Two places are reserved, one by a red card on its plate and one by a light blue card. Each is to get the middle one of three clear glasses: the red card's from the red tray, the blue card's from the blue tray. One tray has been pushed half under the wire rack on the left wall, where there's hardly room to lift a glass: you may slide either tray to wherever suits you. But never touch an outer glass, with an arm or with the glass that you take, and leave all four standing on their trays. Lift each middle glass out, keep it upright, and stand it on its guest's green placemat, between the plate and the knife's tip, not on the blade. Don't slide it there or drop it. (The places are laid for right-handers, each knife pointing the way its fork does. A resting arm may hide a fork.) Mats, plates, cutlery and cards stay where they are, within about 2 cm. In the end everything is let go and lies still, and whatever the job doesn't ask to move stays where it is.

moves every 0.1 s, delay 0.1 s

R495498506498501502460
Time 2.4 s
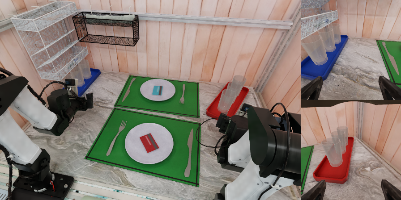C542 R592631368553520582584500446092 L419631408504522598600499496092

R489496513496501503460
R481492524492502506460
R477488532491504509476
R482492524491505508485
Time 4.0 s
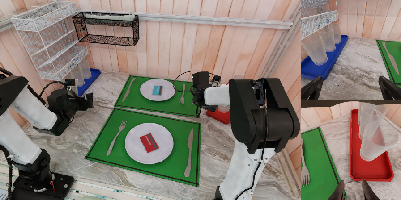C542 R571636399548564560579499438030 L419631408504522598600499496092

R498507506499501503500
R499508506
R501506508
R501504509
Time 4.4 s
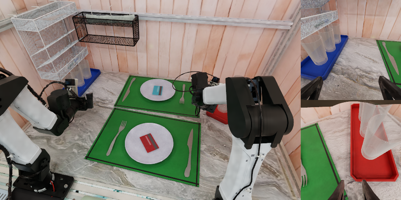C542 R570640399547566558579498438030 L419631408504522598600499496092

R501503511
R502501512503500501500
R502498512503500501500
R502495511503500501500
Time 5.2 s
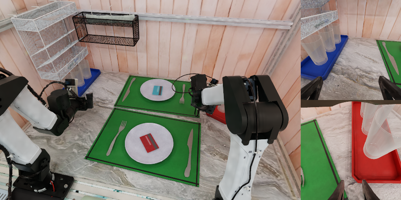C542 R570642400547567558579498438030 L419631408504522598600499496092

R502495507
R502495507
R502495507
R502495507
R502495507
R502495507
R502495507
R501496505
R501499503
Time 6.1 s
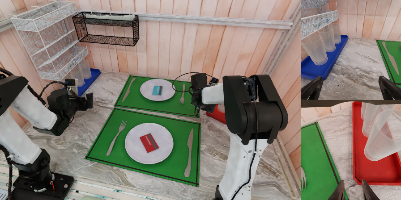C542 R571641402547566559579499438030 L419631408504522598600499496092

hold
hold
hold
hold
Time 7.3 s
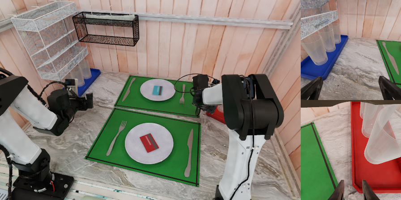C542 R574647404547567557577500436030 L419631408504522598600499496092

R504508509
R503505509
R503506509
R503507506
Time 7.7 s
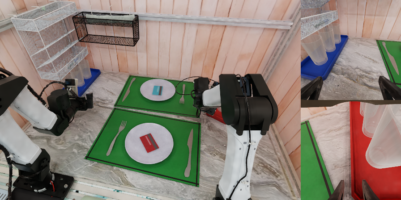C542 R576651406548566558577501436030 L419631408504522598600499496092

R502506505
R502505505
R502505505
R503507505
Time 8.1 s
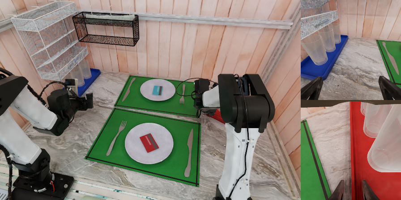C542 R576652408548566558577501436030 L419631408504522598600499496092

R502506504
R501503503
hold
hold
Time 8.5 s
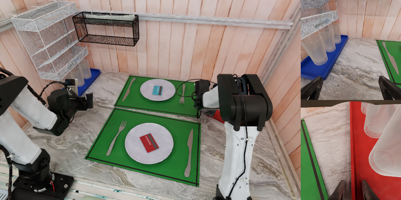C542 R577654408548566558577501436030 L419631408504522598600499496092

hold
R500501500500499499477
R500501500500500500477
R500501499500500500489
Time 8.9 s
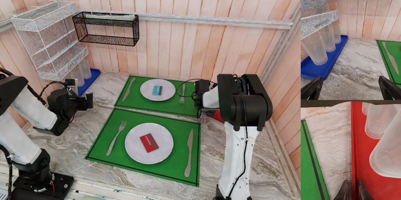C542 R577653409548565559578500437005 L419631408504522598600499496092

R498503498
R498503498
R498503498
R498503497
R498503498
R498503498
R498503498
R498503498
R498503498
R498503498
R499503498
R499503497
R500503497
R499503498
R500503498
R500503498
R500503498499500500495
R499503498499500500495
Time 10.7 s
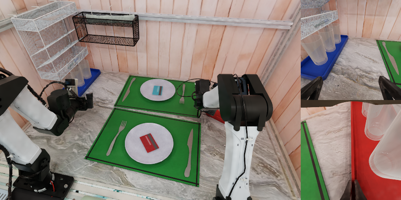C542 R577653409548565559578501437005 L419631408504522598600499496092

R499503498499500500495
R499503497
R500503497
R500505492498500500495
R499507486497501500495
R497508477496501500495
R496509468495502500495
R493509457495502500495
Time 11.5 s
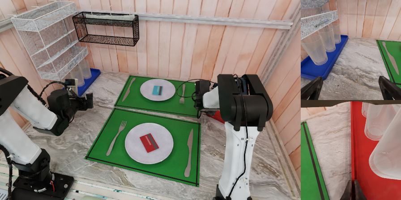C542 R577653408548564560578501437005 L419631408504522598600499496092

R491509451494502500495
R489508447495503500495
R490507450495503500495
R493507459495503500495
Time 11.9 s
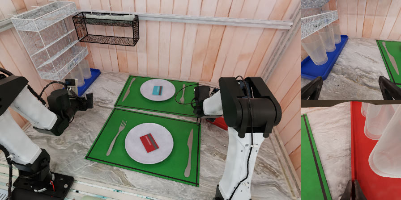C542 R573653396547564561579501438005 L419631408504522598600499496092

R495507463495503500495
R497507466495503500495
R497507466495503500495
R498506471495503500495
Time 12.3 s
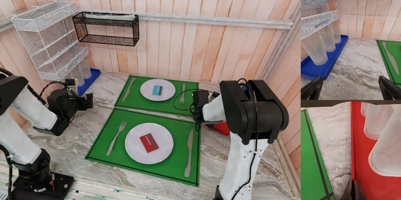C542 R571653391547564561579501438005 L419631408504522598600499496092

R499506473495503500495
R499506474495503500495
R499506473495503500495
R500506476495503500495
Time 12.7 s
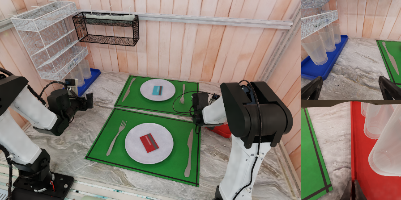C542 R571653388547564561579501438005 L419631408504522598600499496092

R501506479495503500495
R500503484497503500495
R499500488498502500495
R499500488
R499500488
R500500488
R500500488
R500500489
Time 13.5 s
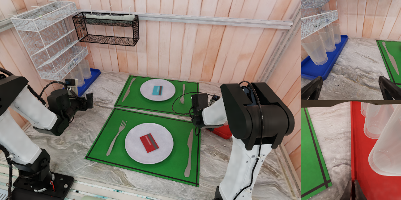C542 R570653387547565560579501438005 L419631408504522598600499496092

R501500490
R501500490
R501500490
R501500490
R501500490
R501501492
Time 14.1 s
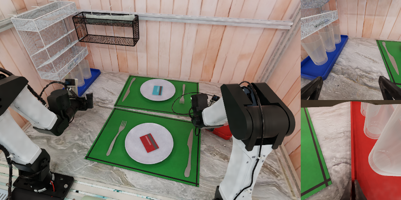C542 R570653386547565560579501438005 L419631408504522598600499496092

R502501494
R503501497
R503500497
R503500497
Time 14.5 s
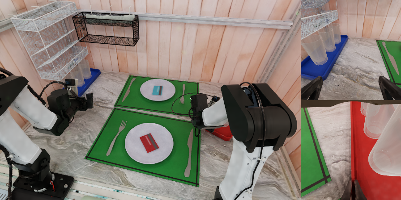C542 R569653385547566559578501438005 L419631408504522598600499496092

R503500498
R503500498
R503500498
R503500498
R503500498
R503500498
R503500498
R502500498
R502500498
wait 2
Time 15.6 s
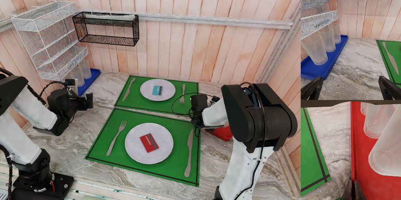C542 R569653385547566559578501438005 L419631408504522598600499496092

hold
R501500499500500500525
R501500499500500500525
R500500501500500499519
R498496507
R498496508503498500500
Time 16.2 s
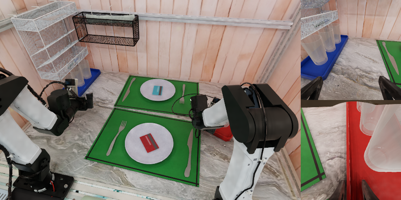C542 R570654382549567556577498436029 L419631408504522598600499496092

R498496509503498501500
R497496509503497501500
R496496509503497501500
R493482508505497501500
R489468507506497501500
R486453505506497502500
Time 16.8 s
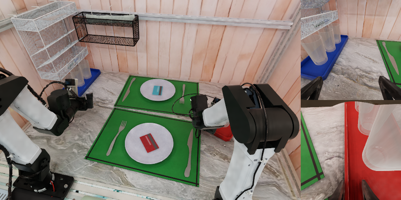C542 R570652381549567556576498435029 L419631408504522598600499496092

R484446505505497502500
R484441511502496503500
R486439515498496504500
R496445520491496507500
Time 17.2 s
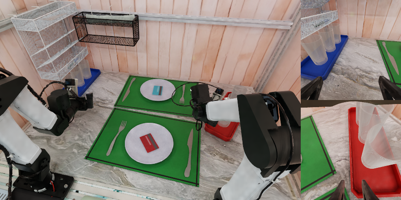C542 R568634382548566558576502435029 L419631408504522598600499496092

R504452522485495510500
R520463520480494513500
R535478515475493515500
R536495508474491515500
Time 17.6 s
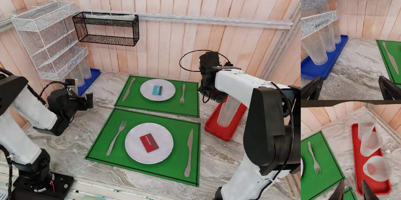C542 R576613390543575550574503433029 L419631408504522598600499496092

R531502504476489515500
R524503504479488515500
R520510508484489514500
R517517512488490512500
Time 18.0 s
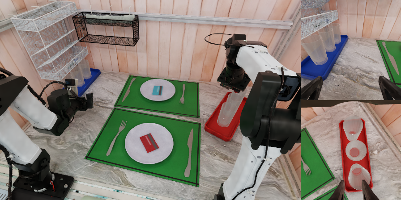C542 R590610390533588534574499432029 L419631408504522598600499496092

R512523512490490510500
R509521515493491509500
R506514516497491507500
R503512517500492505500
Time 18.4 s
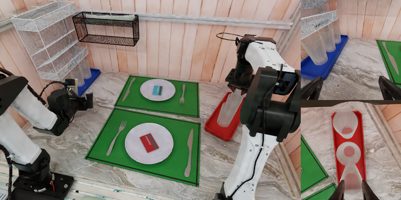C542 R595616390525594524575497434029 L419631408504522598600499496092

R500513517502493504500
R500514519503493503500
R501516520503494503500
R502519521503494503500
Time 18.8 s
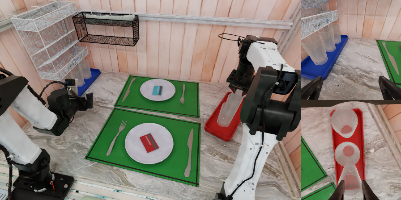C542 R595616390524594524576497435029 L419631408504522598600499496092

R502521521503494503500
R502521521503494503500
R502517520503495502500
R501513520504495502500
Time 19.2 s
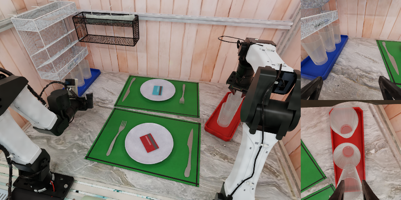C542 R596619390524594523576496435029 L419631408504522598600499496092

R501512519504495502500
R500512518504495503500
R500511518504495503500
R500511518503495503500
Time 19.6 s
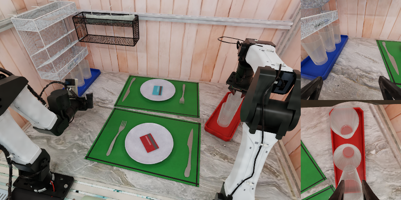C542 R596620391524594523576497435029 L419631408504522598600499496092

R500510518503495502500
R500510518504495502500
R500510518504495503500
R500509518504495503500
R500509518504495503500
R500509517504495502500
R500509518504495502500
R500509518504495502500
R500509518504495503500
R500509518504495503500
R499509518504495503500
R500509518504495502500
R500509518504495502500
R500509518504495502500
R499509518504495503500
R499509518504495503500
R500508516503495502500
R501506514503496502500
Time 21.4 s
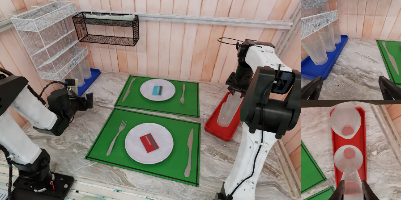C542 R596621392523594524577497436029 L419631408504522598600499496092

R501505513503496501500
R501505513503496501500
R501505513503496501500
R501505513503496501500
R501505513503497501500
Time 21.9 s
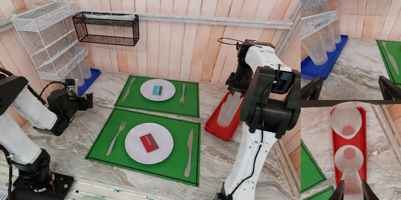C542 R596621392523594524577497437029 L419631408504522598600499496092

R501505513503497501500
R501505513503497501500
R501505513503497502500
R501505513503497502500
R501505513503497502500
R501504513503497501500
R501504513503497501500
R501503512503497501500
R501500511504497501500
R501499511504497500500
